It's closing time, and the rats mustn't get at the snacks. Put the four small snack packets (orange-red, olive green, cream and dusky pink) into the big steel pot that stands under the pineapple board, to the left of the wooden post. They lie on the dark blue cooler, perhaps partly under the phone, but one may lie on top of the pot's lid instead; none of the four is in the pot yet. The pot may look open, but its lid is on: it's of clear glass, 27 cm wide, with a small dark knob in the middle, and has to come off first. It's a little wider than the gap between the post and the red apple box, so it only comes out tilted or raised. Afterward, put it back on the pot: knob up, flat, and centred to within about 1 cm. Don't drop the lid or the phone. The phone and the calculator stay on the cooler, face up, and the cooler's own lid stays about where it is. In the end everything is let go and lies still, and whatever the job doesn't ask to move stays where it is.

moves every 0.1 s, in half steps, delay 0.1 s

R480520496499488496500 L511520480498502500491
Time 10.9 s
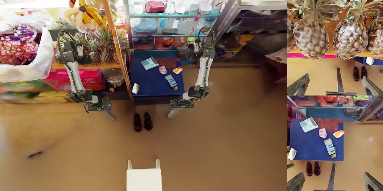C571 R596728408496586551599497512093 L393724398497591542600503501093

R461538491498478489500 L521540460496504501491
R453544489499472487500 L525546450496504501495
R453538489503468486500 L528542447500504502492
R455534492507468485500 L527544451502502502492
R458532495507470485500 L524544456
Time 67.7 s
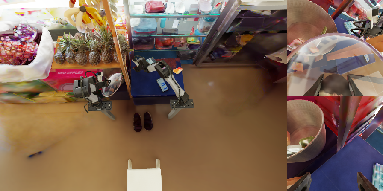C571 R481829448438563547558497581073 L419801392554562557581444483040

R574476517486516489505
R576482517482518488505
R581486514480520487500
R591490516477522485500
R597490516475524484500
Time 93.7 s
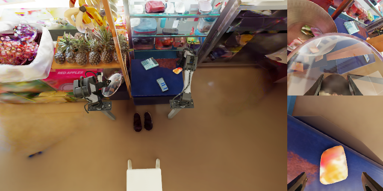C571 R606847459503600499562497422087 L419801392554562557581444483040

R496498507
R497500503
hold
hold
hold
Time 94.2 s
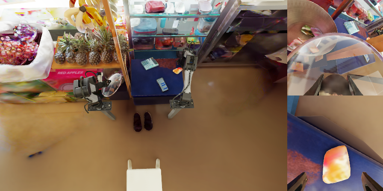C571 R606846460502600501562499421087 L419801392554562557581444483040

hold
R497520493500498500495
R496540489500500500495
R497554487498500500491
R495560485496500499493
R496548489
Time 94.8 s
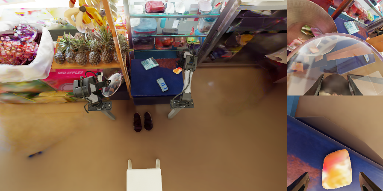C571 R606851460502600501562500421078 L419801392554562557581444483040

R498532498
R500516508
R500512510
R501512506502498498495
R500512500500498500495
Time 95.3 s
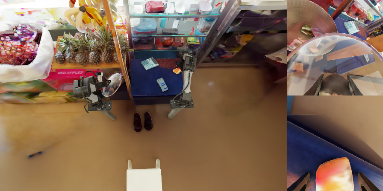C571 R605856459502600501562499421075 L419801392554562557581444483040

R500512498500498500491
R501510496498500500491
R501510494498498500491
R501510494498500500491
R501510494498500500491
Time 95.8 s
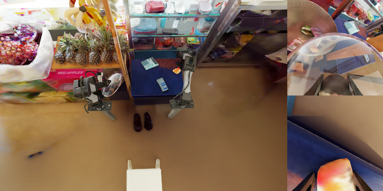C571 R605856460502600502562500421059 L419801392554562557581444483040

R501510494498500500491
R501510494498498500491
R500510492498500500491
R500510492498500500491
R500510492498500500491
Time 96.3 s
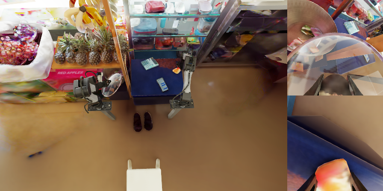C571 R605856460502600502562500421051 L419801392554562557581444483040

R500510492498500500495
R500510490498500500495
R494482488498500500495
R488454489498500500506
R482428488
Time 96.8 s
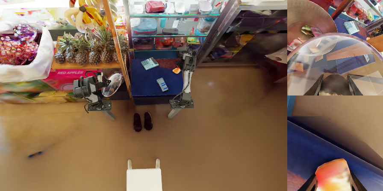C571 R605856460502600502562500421051 L419801392554562557581444483040

R479402493
R483404504
R491408521
R499416531509502498500
R503426525509502498500
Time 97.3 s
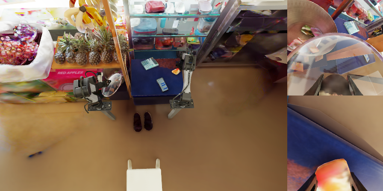C571 R602853455502600497563497422051 L419801392554562557581444483040

R503430523506502499500
R504432528509502498500
R502444527509500498500
R503462521509500498500
R501482513
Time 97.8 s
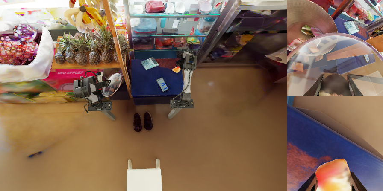C571 R602845457502600499562498422051 L419801392554562557581444483040

R501498504
R500506500
R500506500
R500506500
R500506500
R500506500
R500506498
R500506500
R500506498
R500506498
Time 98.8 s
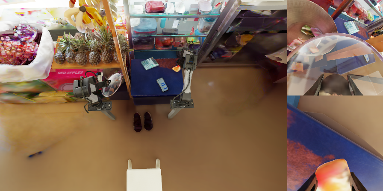C571 R602843459503600501562499422051 L419801392554562557581444483040

R499506496
R499506496
R499504496
hold
hold
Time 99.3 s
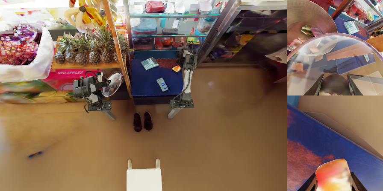C571 R602844459503600501562499422051 L419801392554562557581444483040

R472494498506490501500
R444484496516480502500
R437476498518476502500
R427452525531472501500
R427438549542470503500
R438442548540474503500
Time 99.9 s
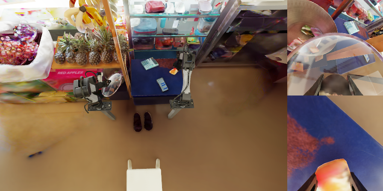C571 R590844452503600506572502430051 L419801392554562557581444483040

R432446540538472504500
R426450537538470504500
R433456532534472505500
R425450534536470506500
R419446539539468507500
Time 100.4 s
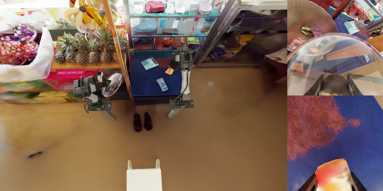C571 R579840451500598519582510443051 L419801392554562557581444483040

R429448535536472506500
R422446536538470506500
R418444537539468507500
R429446533535472508500
R420444535537470508500
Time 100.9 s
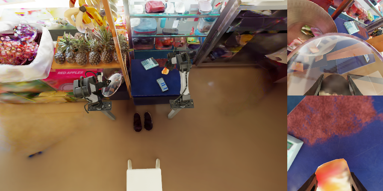C571 R565835449495595532590518461051 L419801392554562557581444483040

R416440536541468509500
R425444534537472508500
R417440533539468507500
R412438536541468507500
R421440533537470508500
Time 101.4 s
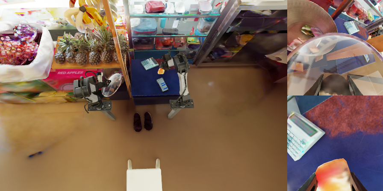C571 R550831448486589544596524483051 L419801392554562557581444483040

R414438534539470509500
R412436536541468509500
R421438531539472509500
R413436530539468509500
R407434530543466510500
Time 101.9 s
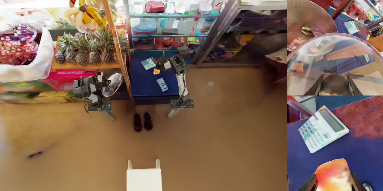C571 R538829447477583552597525502051 L419801392554562557581444483040

R419436533539472509500
R411436529541470511500
R408438526541468511500
R418444527537470510500
R411450521539468509500
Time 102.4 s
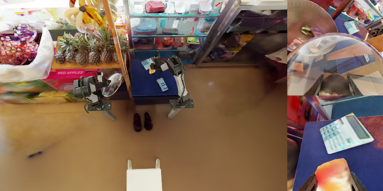C571 R524824448466573559594525523051 L419801392554562557581444483040

R407454520539466509500
R415458522535470510500
R407464520537468510500
R403464519537466510500
R414464520535468510500
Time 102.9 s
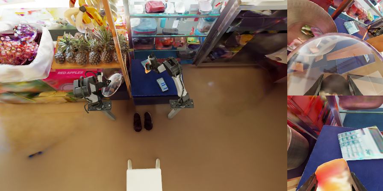C571 R511820447455564562588520542051 L419801392554562557581444483040

R406460518537466510500
R400456516539464511500
R410460517534468512500
R405460511536466512500
R401458511537464510500
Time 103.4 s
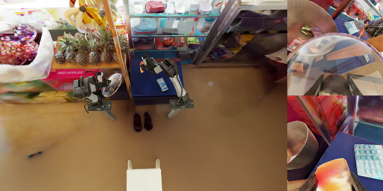C571 R497818447444555561579514560051 L419801392554562557581444483040

R413460513534468512500
R406458508536466512500
R403458505538462513500
R412462507534466512500
R407462504532468511500
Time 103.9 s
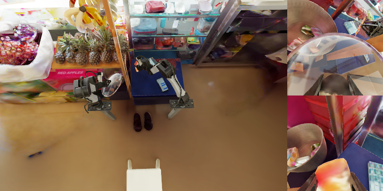C571 R483816447432546557566505575051 L419801392554562557581444483040

R402462500532470513500
R397464502532470513500
R394472497526474514500
R397478495522478513500
R406482497518482512500
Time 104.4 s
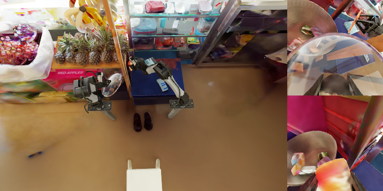C571 R466813447422536552554496584051 L419801392554562557581444483040

R407488495514484511500
R409494496511486513500
R415496497510488512500
R428524494506490508500
R438548494503492503500
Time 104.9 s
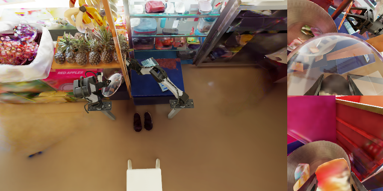C571 R448813446417529548548494588051 L419801392554562557581444483040

R458548497502494500500
R478564497499496496500
R492564500499496496500
R495556505500498498500
R495534505
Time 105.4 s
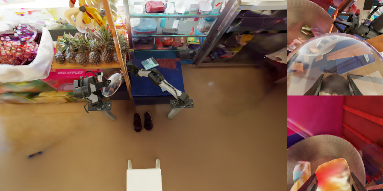C571 R441824444416532544545495589051 L419801392554562557581444483040

R502544502501498496500
R502546502
R503540507502500498500
R503534507
R503526507
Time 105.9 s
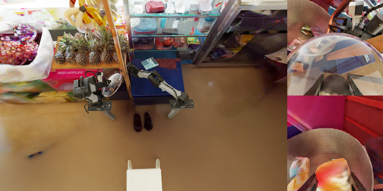C571 R441832444417536543544495590051 L419801392554562557581444483040

R502520509504500501500
R502518511
R502518511
R502520509504500501500
R503514507
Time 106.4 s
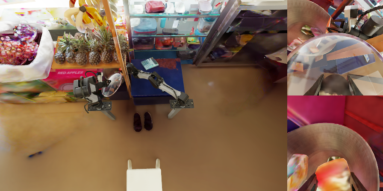C571 R441836444418538543544495590051 L419801392554562557581444483040

R503506507
R504502509505500503500
R504500509507500504500
R504500509507500504500
R504500509507500504500
R502500509505500503500
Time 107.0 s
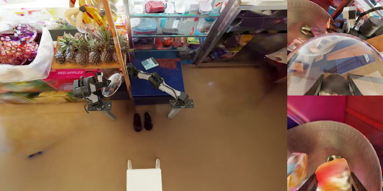C571 R441837443418539542544495590051 L419801392554562557581444483040

R499498506505500503500
R499500504
hold
hold
hold
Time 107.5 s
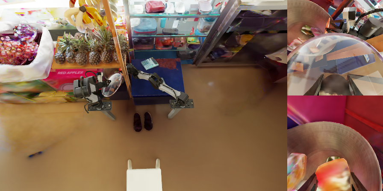C571 R440837444417537543544493590051 L419801392554562557581444483040

hold
R502498500500500502520
R502500500500500502520
R502500500498500500512
hold
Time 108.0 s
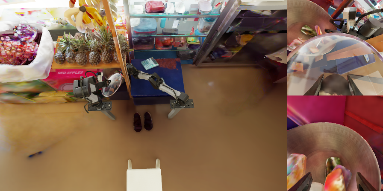C571 R440837444417535543544493590070 L419801392554562557581444483040

hold
hold
R515478505497502497500
R531452515497506497500
R533446518497506497500
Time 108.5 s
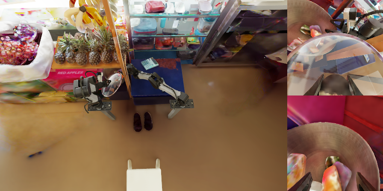C571 R442837444418536543544493590070 L419801392554562557581444483040

R545432529498510498500 L493502515504494501490
R550420532500510500500 L487502532506490501490
R547412527500510500500 L483502539508486502490
R549406529502510500500 L482496553514484501490
R554408526502510498500 L481486567520482502490
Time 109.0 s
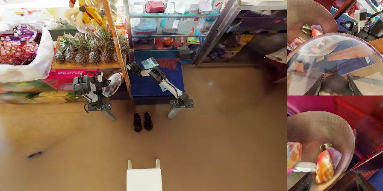C571 R455835445424548545548495587070 L418803393553562558581443486040

R565424521499510496500 L481482576524480501490
R545436518502508498500 L481476565524484503490
R549442519503506497500 L483474568526484502490
R556448515500506492500 L482472570526482502490
R569448511498506489500 L485476575526482502490
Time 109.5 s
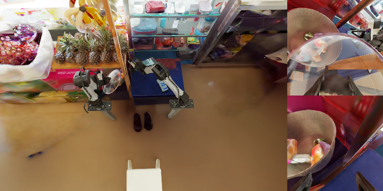C571 R470830447431555547554497584070 L417805402549557566581443488040

R550444515502506492500 L486476560524484503490
R550440513501504494500 L486472564526484504490
R556442504499504494500 L485472566526484504490
R572446498498504489500 L486474573526484504490
R553448502499502494500 L484474560522486503490
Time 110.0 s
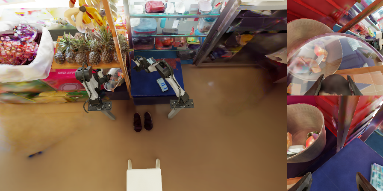C571 R483826448436560548558497581070 L417805410547552571581443489040

R552440506503502497500 L483472560523486505490
R556438498503502497500 L482474562523486507490
R568436489 L485478568523486507490
R546440496502498498500 L485478556521486507490
R518448502 L483478566523484509490
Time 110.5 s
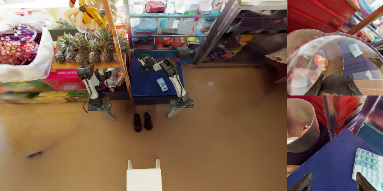C571 R497820447442564549562496578070 L417805418544548576582444488040

R494462501504494501500 L484478578524482512490
R489476493502494500500 L488480592527480516490
R487476493502494500500 L487480593529478519490
R487476493502494502500 L488482579526478520490
R487476493502494502500 L487484569524476522490
